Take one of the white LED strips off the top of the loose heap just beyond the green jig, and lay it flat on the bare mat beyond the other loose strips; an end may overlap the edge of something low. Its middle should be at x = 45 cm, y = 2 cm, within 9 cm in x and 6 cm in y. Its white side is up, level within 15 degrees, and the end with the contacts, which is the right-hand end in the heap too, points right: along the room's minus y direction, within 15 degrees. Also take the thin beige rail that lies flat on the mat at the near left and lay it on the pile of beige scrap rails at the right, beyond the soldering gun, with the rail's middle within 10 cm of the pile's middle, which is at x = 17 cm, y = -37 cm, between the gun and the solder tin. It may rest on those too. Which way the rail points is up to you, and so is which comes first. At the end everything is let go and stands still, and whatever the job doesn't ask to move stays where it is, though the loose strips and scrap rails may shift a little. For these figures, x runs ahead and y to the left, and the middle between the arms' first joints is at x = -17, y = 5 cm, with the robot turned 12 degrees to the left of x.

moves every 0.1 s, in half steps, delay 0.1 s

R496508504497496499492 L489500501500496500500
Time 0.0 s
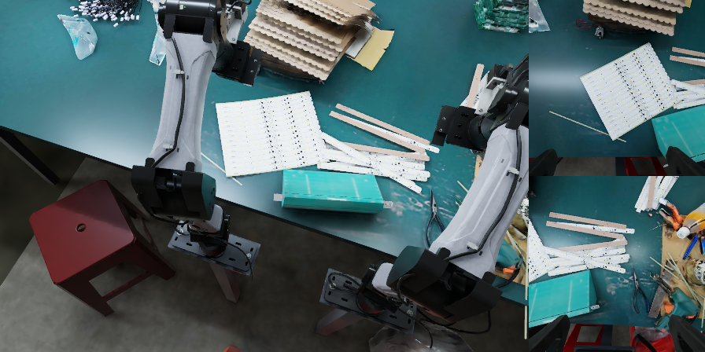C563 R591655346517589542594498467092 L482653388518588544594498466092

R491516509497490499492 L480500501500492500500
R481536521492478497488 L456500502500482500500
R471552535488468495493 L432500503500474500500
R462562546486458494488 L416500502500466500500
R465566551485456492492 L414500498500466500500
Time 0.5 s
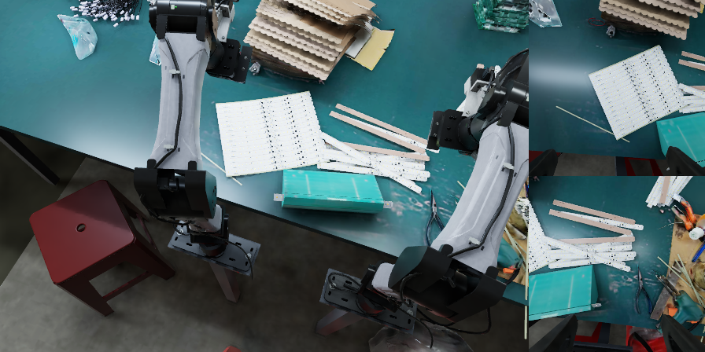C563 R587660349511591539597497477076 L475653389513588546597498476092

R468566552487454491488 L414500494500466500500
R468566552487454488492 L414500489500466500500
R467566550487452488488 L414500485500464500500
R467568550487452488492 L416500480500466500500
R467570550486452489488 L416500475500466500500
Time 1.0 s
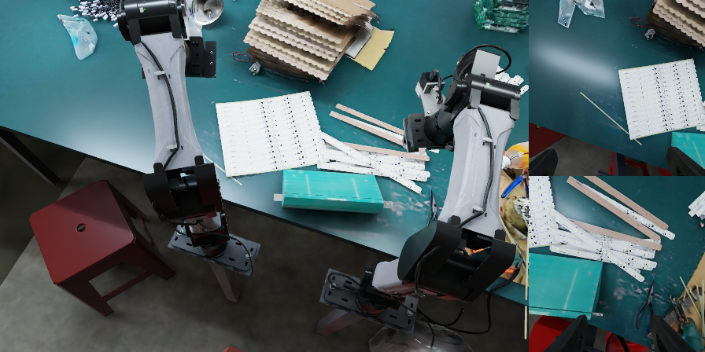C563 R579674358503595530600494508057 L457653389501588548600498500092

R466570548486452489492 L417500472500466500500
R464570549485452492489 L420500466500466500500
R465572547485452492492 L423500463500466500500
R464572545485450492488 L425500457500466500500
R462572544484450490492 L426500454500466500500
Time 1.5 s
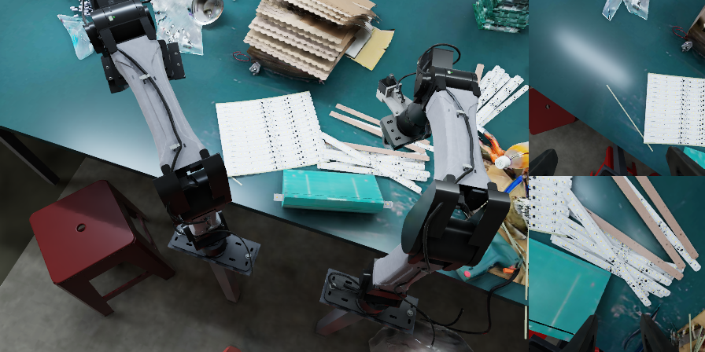C563 R572687366499598521594493535041 L441653385491588547597498523092

R462570541484450490493 L428500451500466500500
R465570542485450492500 L431498447500466500500
R476564537487452493500 L436498445500466500500
R483554533490456494500 L446498446500470500500
R490538525495464494500 L461498454500478500500
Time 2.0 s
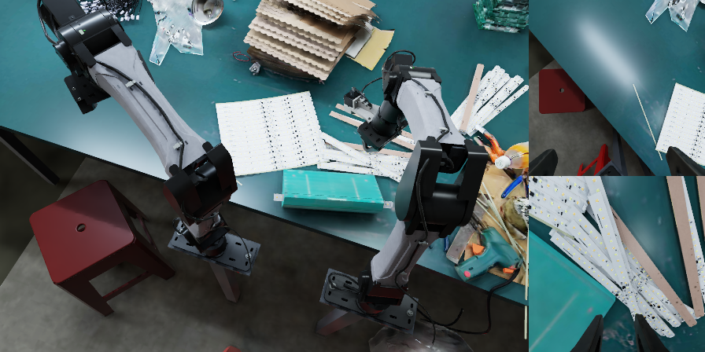C563 R564704373497600507577498564031 L424653375478588542587498549092

R492530520495468494500 L470498462500482500500
R495526516495472494500 L476498465500484500500
R495524512496476496500 L480498470500486500500
R496522509494480496500 L484498472500488500500
R496518506496482496500 L488498477500490500500
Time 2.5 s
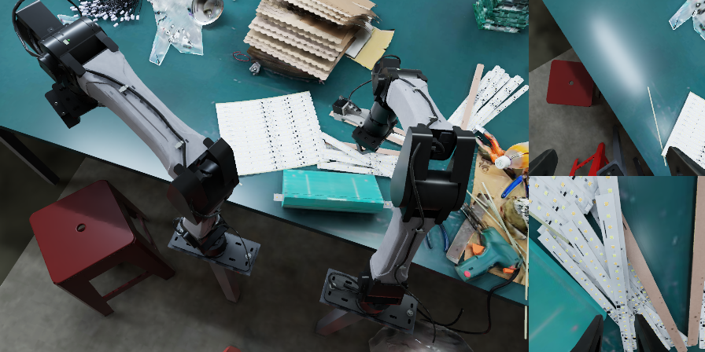C563 R563711376499600503566498575031 L418653369473588539581498559092

R496516504494486496500 L492498479500492500500
R496516504495486498500 L492498479500492500500
R496516504495488498500 L490498480500492500500
R496516504495488498500 L489498479500492500500
R496512504495488498500 L491498482500494500500
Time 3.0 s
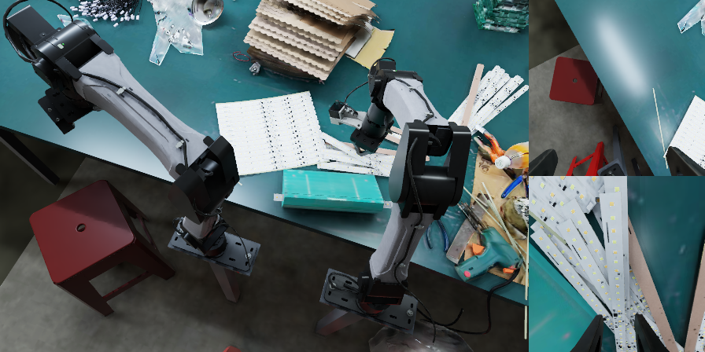C563 R563714377499600502560499580031 L415653366471588538577498563092

R496508502496492497500 L496498487
R496504502496494497500 L500498491
L502498495
L502498495
L502498495
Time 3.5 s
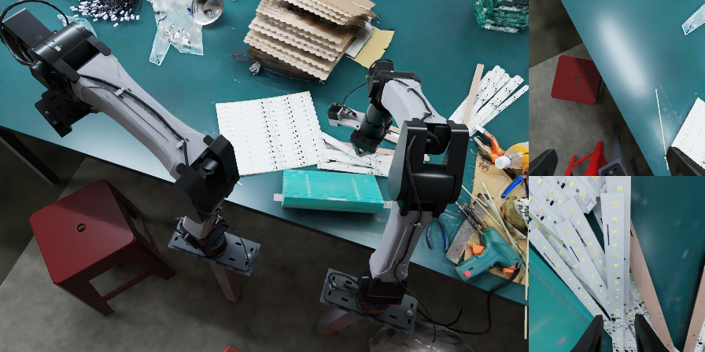C563 R563716377500600501557499582031 L414653365470588537576498565092

L502498495
L502498495
L502498495
R499498494 L502498495
R501498493 L503498496
R500500491 L505498497
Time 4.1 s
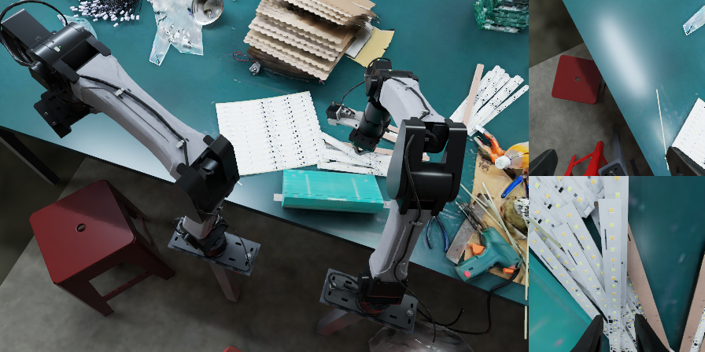C563 R563716379501600501556498583031 L413653364470588537575498566092

R500502491 L506498499
R499502489 L505498497
R499502489 L506498499
R500500491 L506498499
R500500491 L506498499
R500500491 L506498499
R499500489 L506498499
R499502489 L505498497
R500502491 L505498497
R498502492 L505498497
R498502492 L506498499
R498502492 L505498497
R498502492 L504500498
R499502494 L504500500
R499502494 L504500500
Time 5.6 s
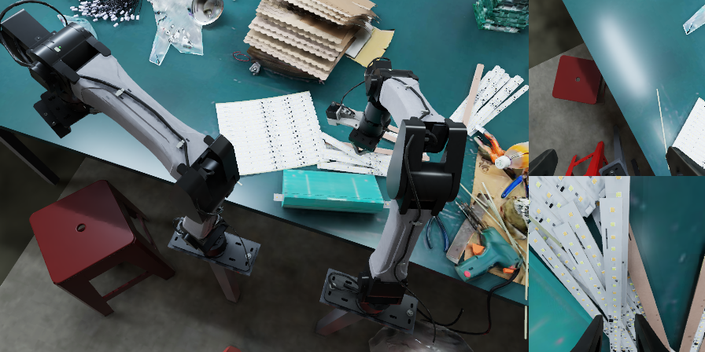C563 R563716378501600501556499583031 L413653364470588537575499566092

R499500494 L504500500
R500500496 L504500500
L504500498
R497506495 L504500500
R496510496
R493514495498498501500
R495520494
R495524494
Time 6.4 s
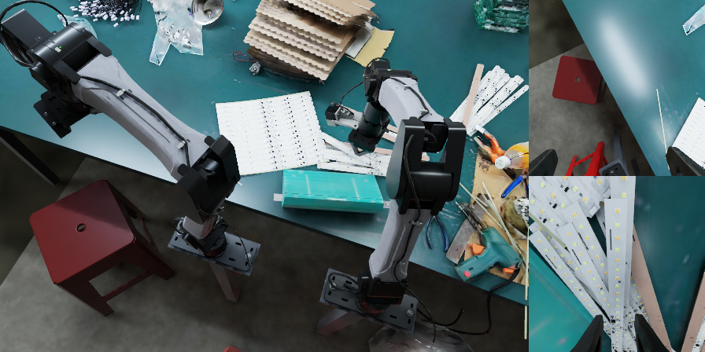C563 R562716378501600500555500583031 L413653364470588537575499566092

R497526495
R498528496
R499530498
R499530498
R500530500
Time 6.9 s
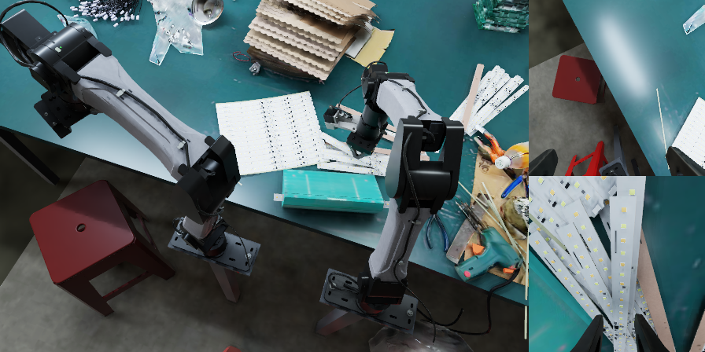C563 R562718377501600498555501584031 L414653364470588537575499566092

R501530502
R499528503
R500530500
R500530500
R500530500
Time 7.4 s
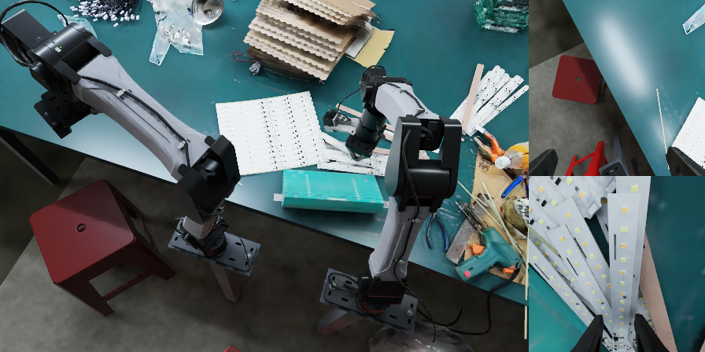C563 R562721377501600498555501584031 L414653364470588537575499566092

R500530500
R500530500
R500500500
hold
hold
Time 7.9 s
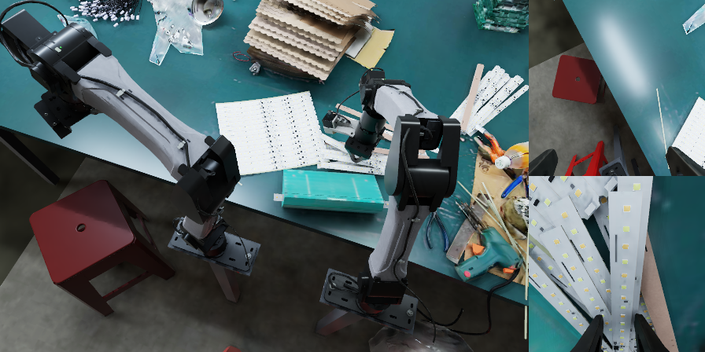C563 R562723377501600498555501584031 L414653364470588537575498566092

hold
R501504502
R501508502
R500508500500500500495
R501506502500500500495
R501506502500500500494
R500506500500500500494
R500508500500500500494
R500506500500500500494
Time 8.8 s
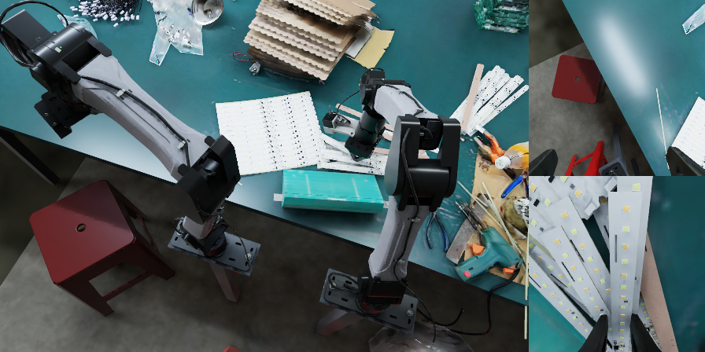C563 R562723377501600498555501584021 L414653364470588537576498566092

R500506500500500500494
R500508500500500500494
R501506502500500500494
R500506500500500500495
R500506500500500500507
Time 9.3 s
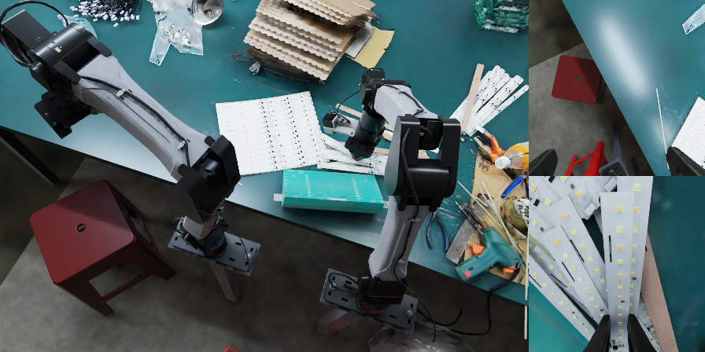C563 R562723377501600498555501584017 L414653364470588537576498566092

R500508500
R500506500
R500508500
R500508500
R500506500
R500506500
R500508500
R500508500
R500496500
R500486500
R503460505
R504436509
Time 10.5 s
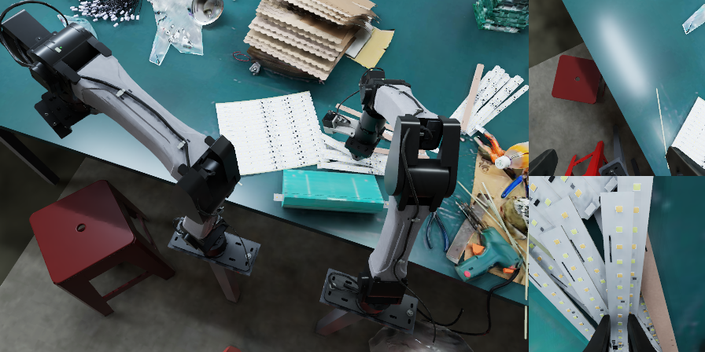C563 R562723377501600498555501584017 L414653364470588537576498566092

R519424533
R534426546502500499500
R544452556503500496500
R551482553501500493500
R556498553500500491500
